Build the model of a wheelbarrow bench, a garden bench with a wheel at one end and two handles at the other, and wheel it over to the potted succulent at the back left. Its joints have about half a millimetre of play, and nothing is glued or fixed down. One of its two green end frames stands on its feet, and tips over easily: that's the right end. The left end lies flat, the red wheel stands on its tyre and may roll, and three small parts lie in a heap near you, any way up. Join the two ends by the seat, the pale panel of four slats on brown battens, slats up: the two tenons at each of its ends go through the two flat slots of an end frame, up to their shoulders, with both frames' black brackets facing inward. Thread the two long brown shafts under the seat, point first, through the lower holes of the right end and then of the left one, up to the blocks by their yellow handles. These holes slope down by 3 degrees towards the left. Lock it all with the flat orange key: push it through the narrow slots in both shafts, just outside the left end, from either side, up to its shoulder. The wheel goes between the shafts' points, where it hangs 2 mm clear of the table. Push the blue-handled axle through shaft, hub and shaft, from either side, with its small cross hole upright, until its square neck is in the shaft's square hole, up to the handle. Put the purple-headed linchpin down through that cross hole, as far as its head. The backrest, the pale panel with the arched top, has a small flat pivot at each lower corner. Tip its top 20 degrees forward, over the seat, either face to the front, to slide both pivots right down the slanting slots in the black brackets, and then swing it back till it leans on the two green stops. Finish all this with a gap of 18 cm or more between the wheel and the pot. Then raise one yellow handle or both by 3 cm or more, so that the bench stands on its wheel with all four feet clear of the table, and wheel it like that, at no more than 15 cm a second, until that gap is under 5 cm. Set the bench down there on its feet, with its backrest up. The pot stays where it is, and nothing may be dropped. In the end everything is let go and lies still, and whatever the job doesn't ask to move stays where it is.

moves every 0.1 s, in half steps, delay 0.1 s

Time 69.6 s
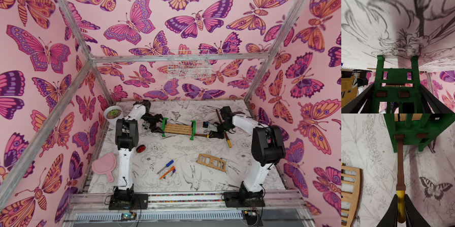C551 R561710370454589505515502599014 L485709388571570489515501599079

L514494501
L513494500
L513494500
L513494500
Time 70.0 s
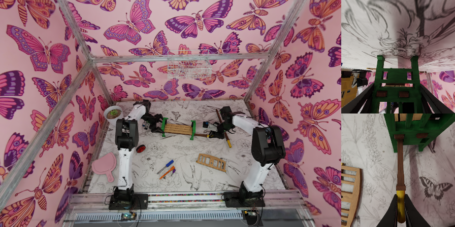C551 R561710370454589505516502599014 L485709388571570489514501599079

L512494501
L510494500
L508494499
L508494499
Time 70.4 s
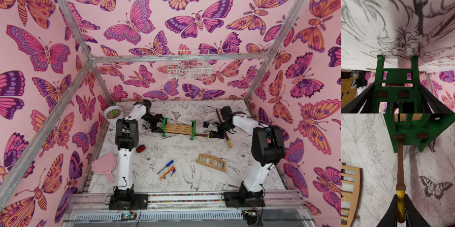C551 R561710370455589505516502599014 L486709388570571490514500599079

L508494499
L508494499
L507494498
L507494498
L507494498
L507494498
R501500498 L503496500
R504498501 L502496501
R508500499 L499498502501500498490
R511500498 L495500504
R514500498 L495500504
R517500498 L496500502
R515500496 L493500502
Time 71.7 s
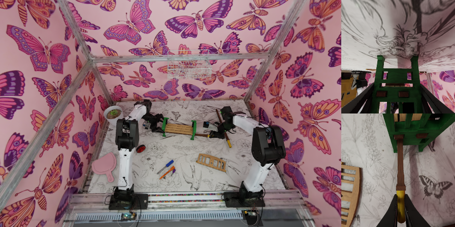C551 R562710370455589505516502599014 L486709388570571490515499599079

R515500496 L490500503
R512500497 L490500503
R512500497 L489500502
R511500496 L489500502
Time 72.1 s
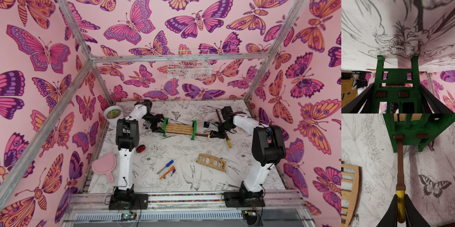C551 R562710370455589506515502599014 L487709388570571490515499599079

R511500498 L489500502
R508498496 L490500503
R505498496 L492500501
R504500495 L492502501
R504500495 L492502501
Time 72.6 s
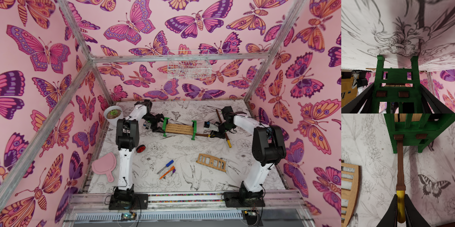C551 R563710370454589506514501599014 L487709388571570490515499599079

R502500494 L492504501
R501500496 L492504501
R501500496 L494504501
L497502500
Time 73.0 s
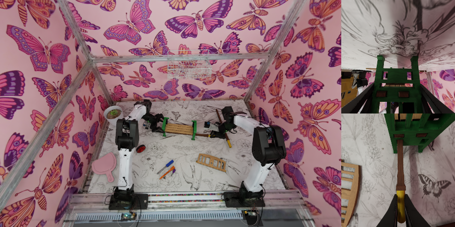C551 R563711370454589506515501599014 L486709388571570490515499599079

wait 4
L499502502
L500500500
L501498498500498500490
L503498500
L504496498
L504496498
L504496498
L504496498
L508498496
L512498494
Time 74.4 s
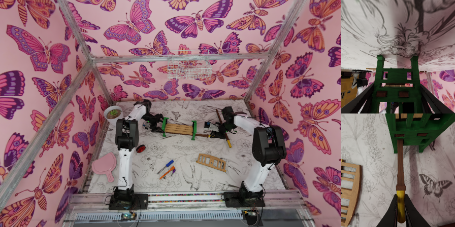C551 R563711370454589505515502599014 L486709388571570490514500599079

L514494495
L515494496
L518494496
L521494496
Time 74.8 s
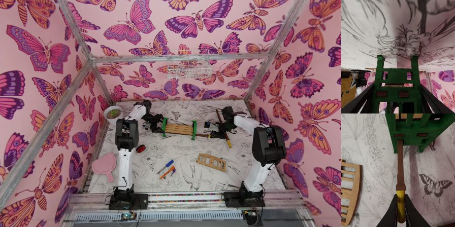C551 R563711370454589505515502599014 L487709388571570491513500599079

L522494494
L518494493
L515492494
L512492494
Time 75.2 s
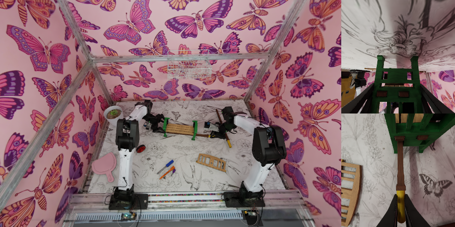C551 R563710370454589505515502599014 L488709388571570491513500599079

L512494494
L510494493
L512494494
L509494494
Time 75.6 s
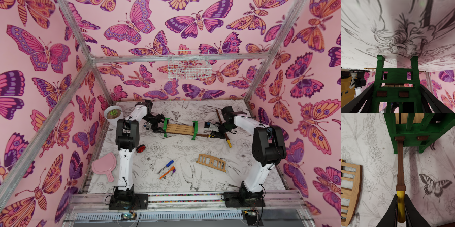C551 R563710370454589505515502599014 L489709387571570491513500599079

L507494498
L500494500
L499494502
L499494502
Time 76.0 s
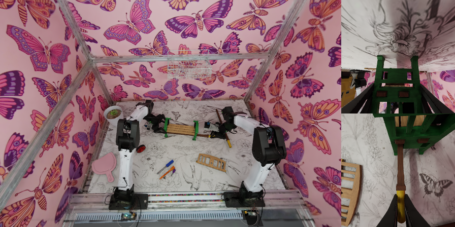C551 R563711369454589505515502599014 L490709387571570491513500599079

L499496502
L497496500
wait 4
R500500500500500500520
R500500500500500500520
R500500500500500500517
hold
hold
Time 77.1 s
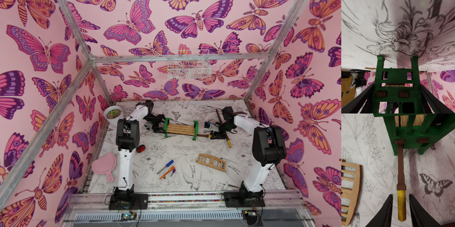C551 R563711369454589505515502599033 L490709387571570490513500599079

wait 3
R506502499
R513502500500500503500
R531506496501500506500
R545512494501500508500
R551514488503496510500
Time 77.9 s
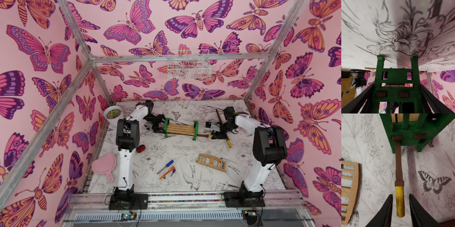C551 R567711370453588506518502598033 L490709387571570490513500599079

R551514488504494511500
R534510491504492511500
R522510491504490508500
R506506492502490507500
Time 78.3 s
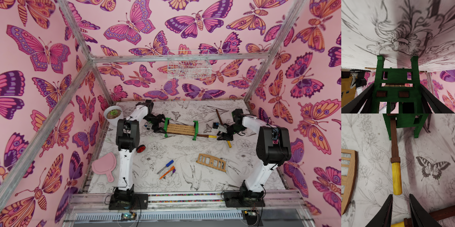C551 R576712369450586509519501598033 L490709387571570490513500599079

R497508490499490504500
R494508491498492503475
R494508491498494503475
R494510491496496505487
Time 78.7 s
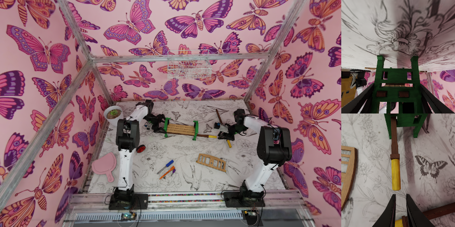C551 R576712369450586509517499599007 L490709387571570490514500599079

R494510491495496504500
R496510489496496502500
R497510490
R499510492
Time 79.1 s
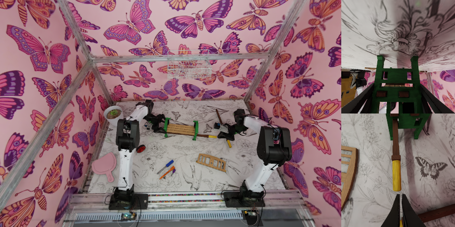C551 R576712369448585509515499599007 L490709387571570490514500599079

R499508494
R494508495
R487506498
R476504502
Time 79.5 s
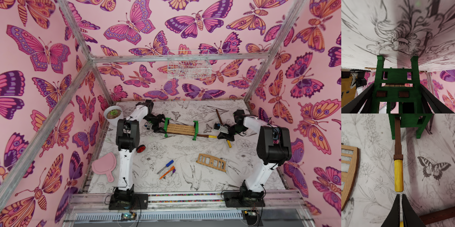C551 R575713368448585507515501599007 L490709387571570490514500599079

R465502506
R456504509
R452504514
R451506516
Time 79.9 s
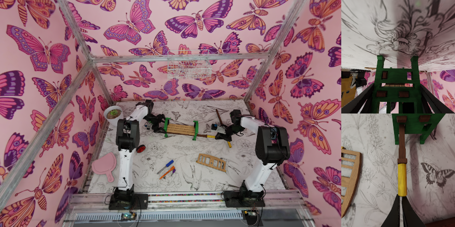C551 R569713368448585505512502599007 L490709387571570490514500599079

R451504518500506500500
R454504521501506498500
R459504522501508498500
R470500523504508498500
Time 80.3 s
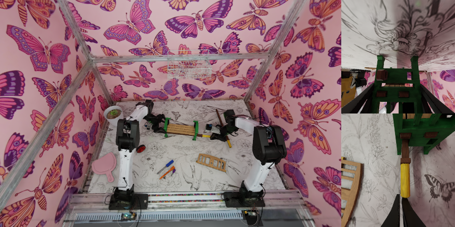C551 R561715368447585503512504599007 L490709387571570490514500599079

R476496525506508499500
R481496526507506498500
R482496524507506498500
R480498523507504498500
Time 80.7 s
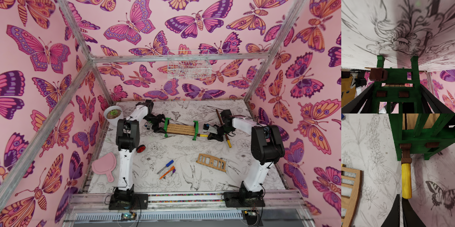C551 R558715368447585503513504599007 L490709387571570490514500599079

R482496524507504498500
R484498525507504498500
R484496525507504498500
R485494526507504498500
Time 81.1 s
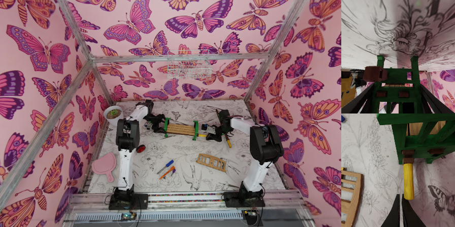C551 R556715368447585502513506599007 L490709387571570490514500599079

R488492526507504498500
R492492527508504496500
R495492526508504496500
R495492526510504497500
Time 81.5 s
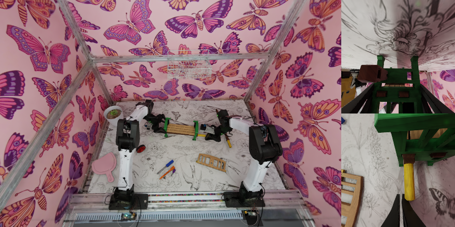C551 R555715368447585502513506599007 L490709387571570490514500599079

R496492525510504497500
R498492526510504497500
R498492523510504497500
R496492519507502498500
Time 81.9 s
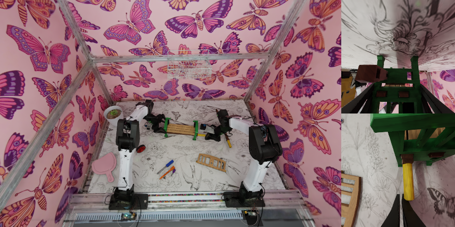C551 R555715369448585504515504599007 L490709387571570490514500599079

R496494512
R496494509
R495496504
R496498502
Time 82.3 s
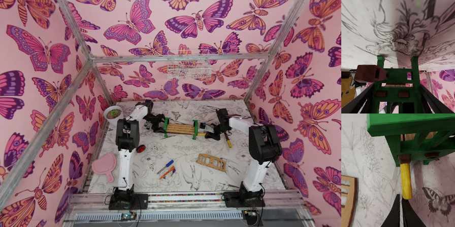C551 R555715371449586506516502599007 L489709387571570491513499599079

R497498500
R497498500
R497498500
R497498500
R497498500
R497498500
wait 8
R506494499
R516490499
R536484495500512503506
R556478489499522502506
R575478476498546499510
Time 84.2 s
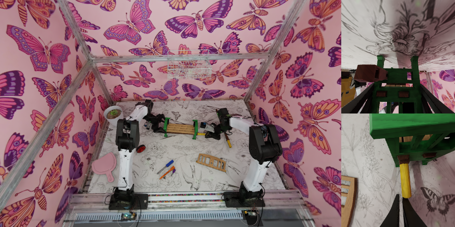C551 R556714372447584508517502599012 L489709387571570491513500599079

R592482467498566493507
R599488462496584492510
R603494470496596489507
R608502473496604489510
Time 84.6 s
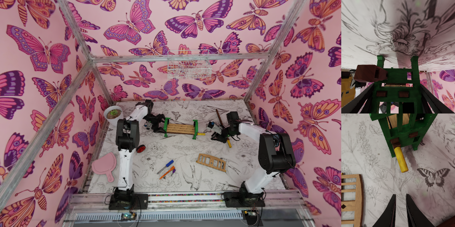C551 R567710366450583524547503588024 L489709387571570491513500599079

R612506477496608489507
R614506478496610489509
R618506479496612489506
R615506476495608486500
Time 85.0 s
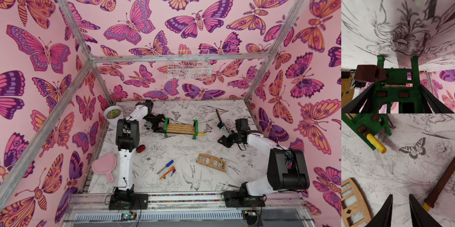C551 R579709362466584542582505557036 L489709387571570491513500599079

R612506474494604488500
R595508476494586488500
R584510478496572489500
R564512481497550488500
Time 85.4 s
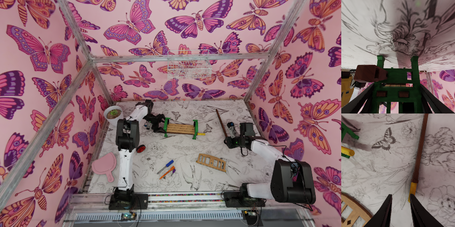C551 R589709360484585549597505523036 L489709387571570491513500599079

R552510484497536488500
R542508487500524487500
R540506487500520487500
R537506488500516487500
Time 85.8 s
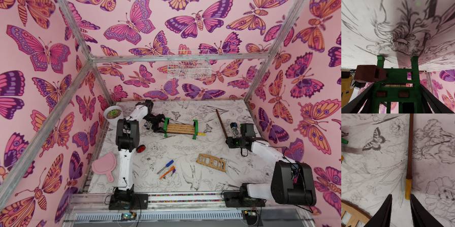C551 R590709360487586550599506515036 L489709387571570491513500599079

R535506486500516487500
R531506488500514487500
R525504494500510490500
R517502498499506494500
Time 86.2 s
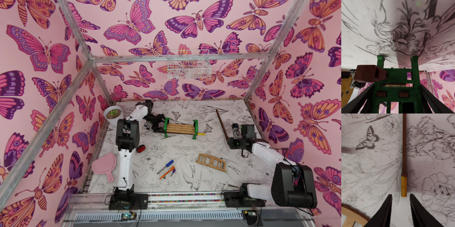C551 R594710358494586550600502510036 L489709387571570491513500599079

R510500500
hold
hold
hold
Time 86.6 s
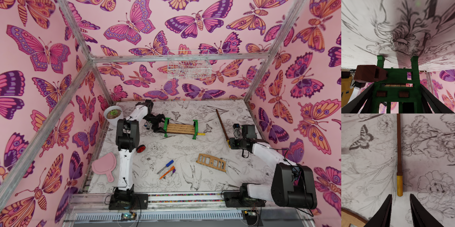C551 R595710358496586550600500508036 L489709387571570491513500599079

hold
R496504502
R496508505
R496518509
R495530514 L500500500501498498490
R495542516 L500502500501496498490
R495544516
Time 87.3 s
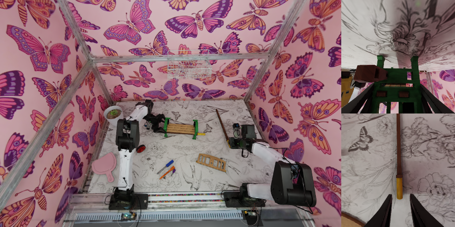C551 R595713360496586550600500508036 L489708387571570491513499599079

R494538518 L500502500500494500490
R494524515499500502500
R495520514 L499504502
R494520511
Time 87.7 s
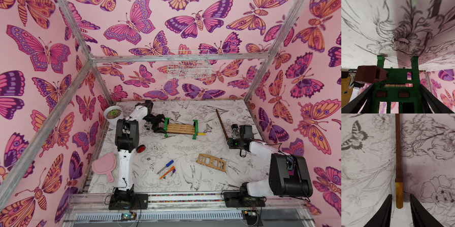C551 R596717362496587550600501507036 L489708387571570492511499599079

R493522512
R493522512
R494522511
R493520510
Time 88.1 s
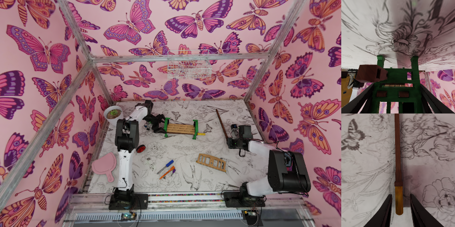C551 R596719363496587550600501507036 L489709387571570493511499599079

R492516507
R492514504
R492512501
R493512500
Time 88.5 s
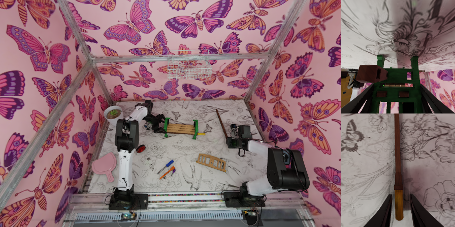C551 R596720364496586551600501507036 L489709387571570493511499599079

R494512498
R494512498
R495510496
R497506498
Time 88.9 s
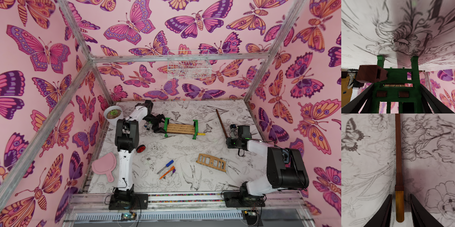C551 R595721364495587549600501507036 L489709387571570493511499599079

hold
hold
hold
R498502499499500502464
R498500499499500502464
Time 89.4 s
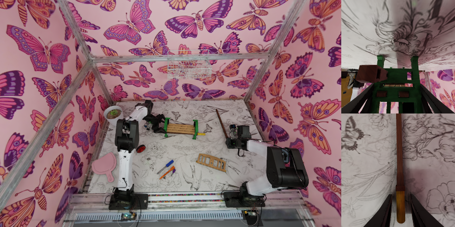C551 R595721364495587549600501507016 L489709387571570493511499599079

R500500500499500502485
R498500499499500502487
R498500499499500502487
R500500500500500500487
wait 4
R500492500
R500484500
R509470494500496500490
R518454489498492499490
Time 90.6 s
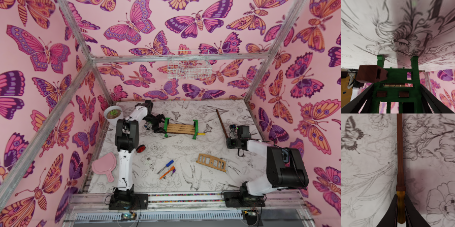C551 R595721364495587549600501507014 L489709387571570493511499599079

R540446477500476497490
R556444469502460497490
R568454466504442498490
R566464462504426498490
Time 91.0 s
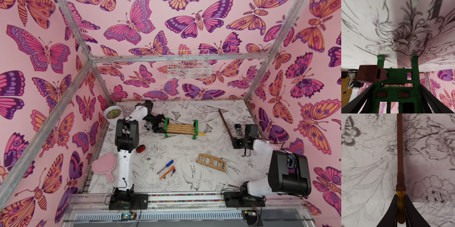C551 R605715360492588547599501515014 L489709387571570493511499599079

R558470473504414498490
R547476480503406500490
R535480494502404501490
R526478499503404502490
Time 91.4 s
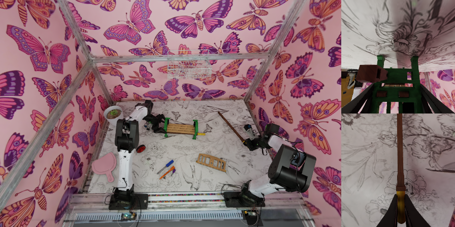C551 R620712358479589541588499547014 L489709387571570493511499599079

R513476510504406505490
R506476515502408507490
R490478523501410508490
R478478526498414509490
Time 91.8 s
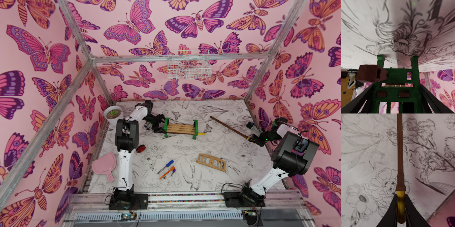C551 R626710366467589531561495579014 L489709387571570493511499599079

R467480528497422510490
R457480528494428511490
R454488521493438512490
R456494515492450511490
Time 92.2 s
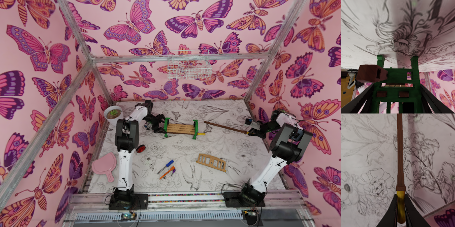C551 R625708376460589519530493595014 L489709387571570493511499599079

R464498505489460512490
R468498503490468510490
R471498496488476509490
R474498488488482509490
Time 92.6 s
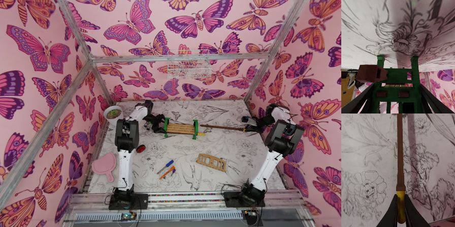C551 R623709381456589512514494599014 L489709387571570493511499599079

R478496479488488509490
R484496478490492507490
R485494476490494507490
R486494479491494508490
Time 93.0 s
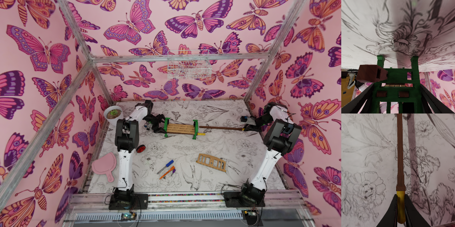C551 R622709382456589510511495599014 L489709387571570493511499599079

R486494479491494508490
R486496479491496508490
R486498482492496507490
R490498487494498505490
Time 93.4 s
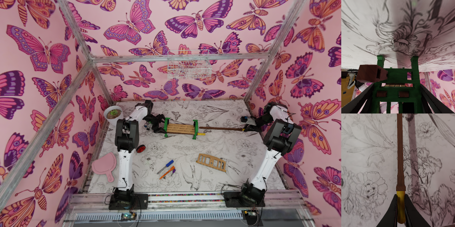C551 R621709380454589507510497599014 L489709387571570493511499599079

R492498491
R495498496
hold
hold
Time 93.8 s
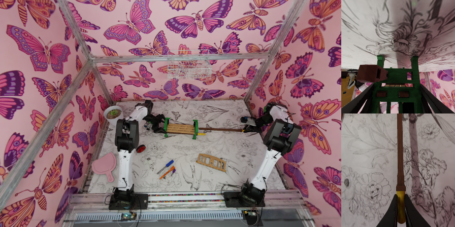C551 R620709379453588505509500600014 L489709387571570493511499599079

hold
R499498504
hold
hold
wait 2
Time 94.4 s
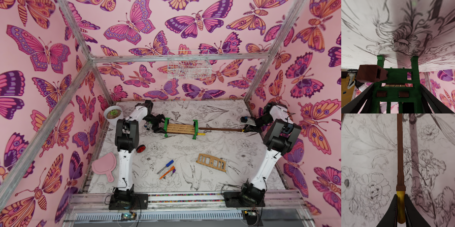C551 R620708379453588505509499600014 L489709387571570493511499599079

hold
R499500502
R497500500
R493500500497502500490
R488500499
R486500499496502499490
R486498499496504499490
R490498497496504499490
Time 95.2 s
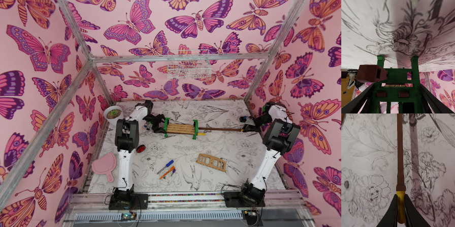C551 R618708379453588504508500600014 L489709387571570493511499599079

R494498495496504499490
R498498493
R498498493
R498496493
